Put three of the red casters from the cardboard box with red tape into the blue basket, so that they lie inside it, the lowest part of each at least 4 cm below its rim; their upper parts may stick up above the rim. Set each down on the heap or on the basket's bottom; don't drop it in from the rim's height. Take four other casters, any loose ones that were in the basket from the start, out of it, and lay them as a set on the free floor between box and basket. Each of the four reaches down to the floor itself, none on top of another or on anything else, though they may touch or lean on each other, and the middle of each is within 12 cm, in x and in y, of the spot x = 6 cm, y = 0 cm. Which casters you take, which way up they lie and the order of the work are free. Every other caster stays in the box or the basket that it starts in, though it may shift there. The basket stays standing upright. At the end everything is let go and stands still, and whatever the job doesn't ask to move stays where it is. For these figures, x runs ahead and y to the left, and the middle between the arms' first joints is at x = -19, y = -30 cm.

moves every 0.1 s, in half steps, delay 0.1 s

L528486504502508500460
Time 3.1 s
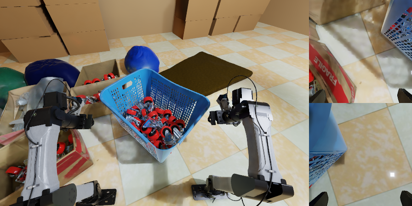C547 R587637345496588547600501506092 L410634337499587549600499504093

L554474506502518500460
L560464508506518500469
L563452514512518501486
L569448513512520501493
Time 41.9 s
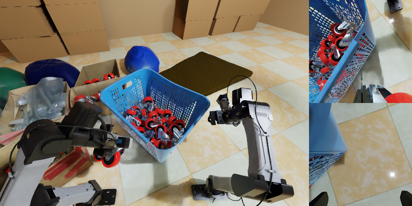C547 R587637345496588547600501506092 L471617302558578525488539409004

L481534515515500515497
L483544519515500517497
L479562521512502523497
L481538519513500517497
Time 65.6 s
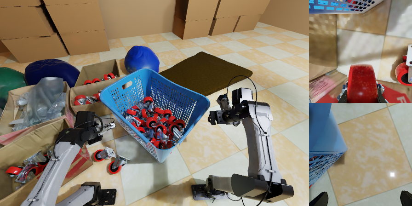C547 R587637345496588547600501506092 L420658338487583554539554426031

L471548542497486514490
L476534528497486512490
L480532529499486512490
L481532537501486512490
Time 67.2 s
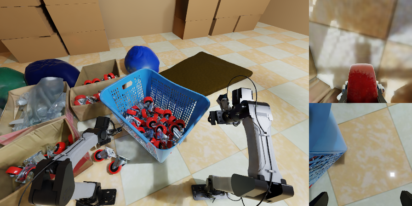C547 R587637345496588547600501506092 L417691348473587542541549423031

L496512506
L498516502
L500520500
L500518498
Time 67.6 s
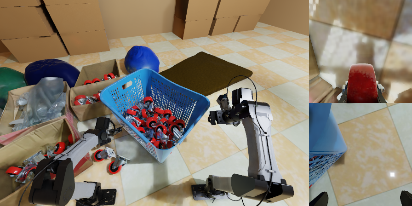C547 R587637345496588547600501506092 L416692349471585544540552425031

L502516498496498496490
L502514496496498494490
L502514496494498494490
L504514496494498494490
L504514496496498494490
L504514496496498494490
L502514496496498494490
L502514496494498494490
L504514496494498494490
L504514496496498494490
L504514496496498494490
L504514496494498494490
L502514496494498494490
L504514496496498494490
L504514496496498494490
L504514496494498494490
L504514496494498494490
L504514496496498494490
L504514496496498494490
L502514496494498494490
L502514496494498494490
L504514496496498494490
L504514496496498494490
L504514496494498494490
L504514496494498494538
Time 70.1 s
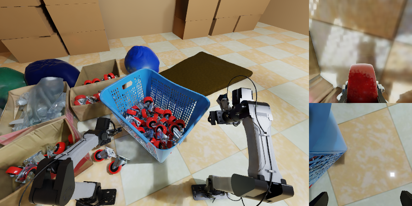C547 R587637345496588547600501506092 L416692349470585544540553425031

L504514496496498494538
L502512496496498494529
L502504500498498494500
hold
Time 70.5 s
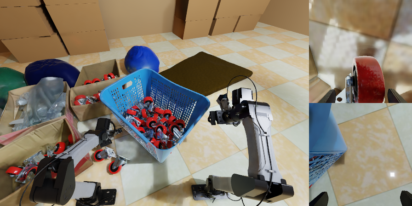C547 R587637345496588547600501506092 L416694349471585543540552424068

hold
hold
hold
hold
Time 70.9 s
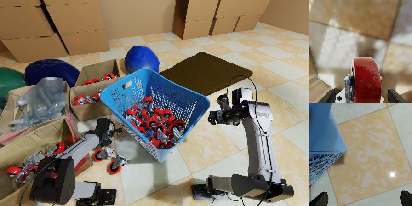C547 R587637345496588547600501506092 L416694349471586543540551424068

L509474491
L514446479
L520404473506500494500
L525366480517500491500
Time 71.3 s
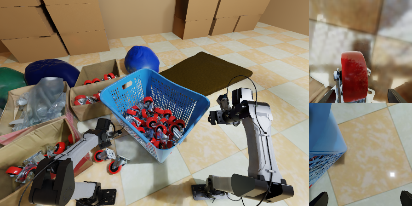C547 R587637345496588547600501506092 L417693343472589536541545421068

L525348480519502483500
L524348474520504477500
L526352472518506471500
L528354470516506467500
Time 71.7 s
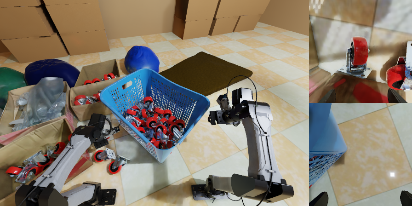C547 R587637345496588547600501506092 L420672336479590538544544421068

L539356481515508463500
L553358490515510459500
L570362507513510457500
L579372520509510455500
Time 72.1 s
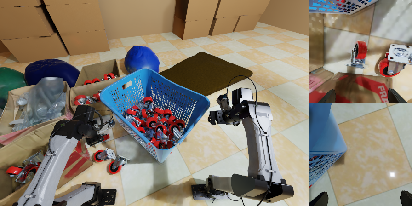C547 R587637345496588547600501506092 L426649332496591542549538422068

L590384532505508454500
L600390535505510452500
L610400540503510452500
L613408542501510452500
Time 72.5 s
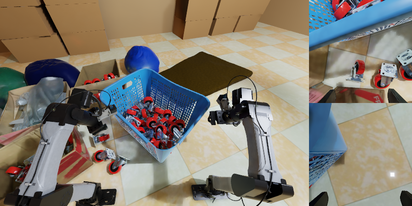C547 R587637345496588547600501506092 L438631337517588543553529420068

L605436545497510458500
L595462545493508463500
L587478540490508467500
L561482522494506477500
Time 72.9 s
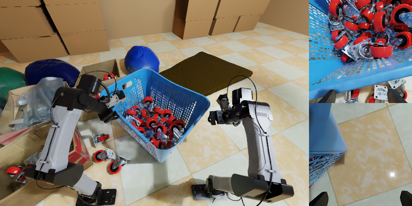C547 R587637345496588547600501506092 L454622347536584540554516418068

L556496524493508481500
L558504530493508483500
L569516543491510483500
L554512534493508487500
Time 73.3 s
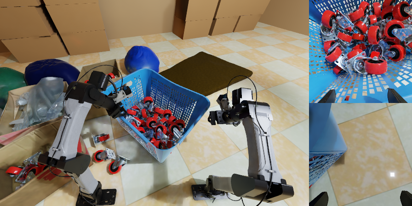C547 R587637345496588547600501506092 L463624352544583534553506416068

L550516532495508488500
L552518534495510486500
L561530540493512485500
L548526531493510489500
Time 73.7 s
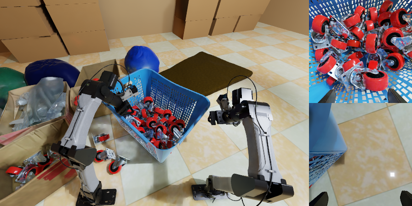C547 R587637345496588547600501506092 L470630359549583527551498414068

L542534527491512489500
L540534527493512487500
L542540529493514487500
L535538522493514489500
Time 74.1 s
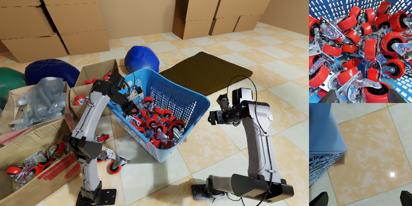C547 R587637345496588547600501506092 L475637364553582519548489413068

L525542512493514491500
L518536507495514492500
L512536501494514494500
L510534503494514494500
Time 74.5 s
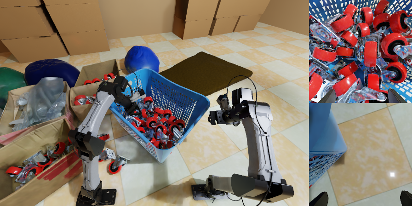C547 R587637345496588547600501506092 L478644366557581512544483412068

L508532505494512496500
L506528506496510496500
L504526506496508496500
L502522506498508496500
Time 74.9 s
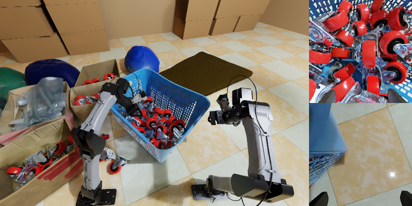C547 R587637345496588547600501506092 L480649366558581507540479411068

L502524506498508496500
L499526508498506496500
L500520506498506496500
L500512506500504496500
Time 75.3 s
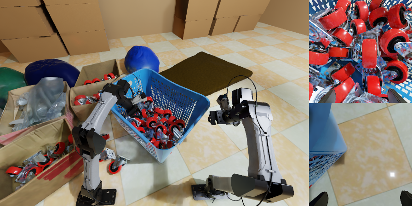C547 R587637345496588547600501506092 L480651366559581504538477411068

L502508506
L502506504
L500504504
L500504504
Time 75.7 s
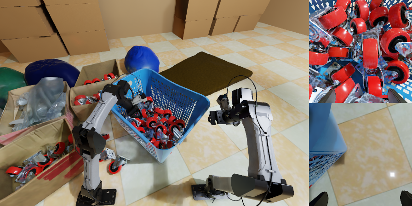C547 R587637345496588547600501506092 L480652366559581504538476411068

L500502504
L500502504
L500502504
L500502504
L500502504
L500502504
L500502504
L500502504
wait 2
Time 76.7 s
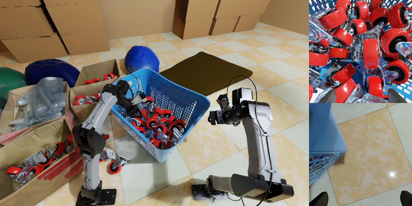C547 R587637345496588547600501506092 L480652366560580504537476410068

hold
hold
hold
L500504500
hold
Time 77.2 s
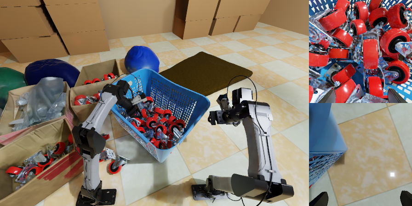C547 R587637345496588547600501506092 L480652367560580504537476410068

hold
hold
hold
L526514498490500503500
L553528494479500507500
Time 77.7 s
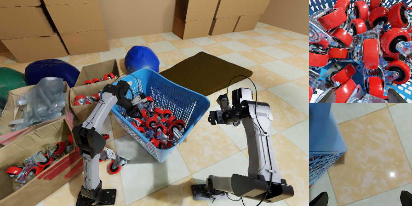C547 R587637345496588547600501506092 L480653367560580503537476410068

L557532494477498508500
L563534490481498507500
L555526492487496507500
L547522493492494505500
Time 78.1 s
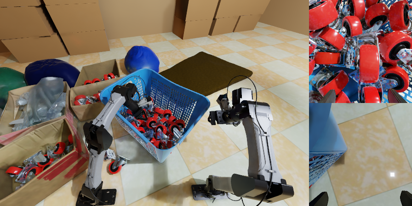C547 R587637345496588547600501506092 L488661366558581492536466413068

L540518497496494506500
L530520496498496506500
L523528494495496508500
L519530493495496508500
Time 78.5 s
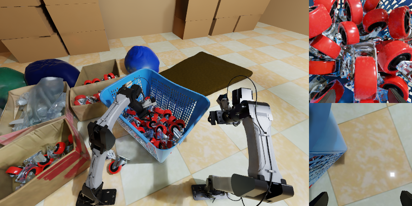C547 R587637345496588547600501506092 L494663366558581492537465414068

L517526491496498506500
L515520491498498506500
L515516491
L515512491
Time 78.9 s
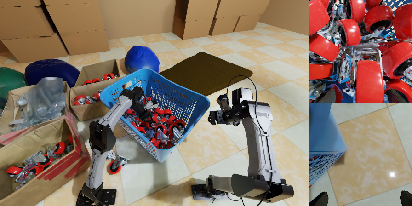C547 R587637345496588547600501506092 L496668366558581491538463415068

L515508491
L511502493
L507496492
L505494492
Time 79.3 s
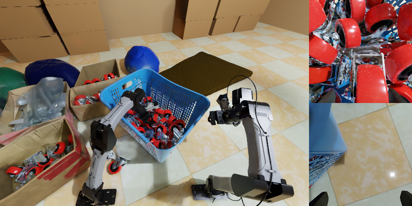C547 R587637345496588547600501506092 L497670365557581490538463416068

L504492494
L506492494
L506490494
L504490494
L506490494
L506490494
L506490494
L506490494
L506490494
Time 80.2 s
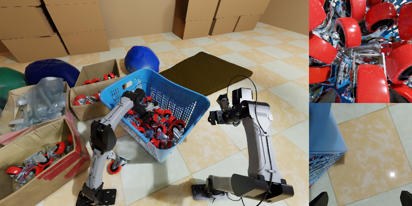C547 R587637345496588547600501506092 L497671365557581490539462416068

L504490496
L500488498
L498488500
L498488500
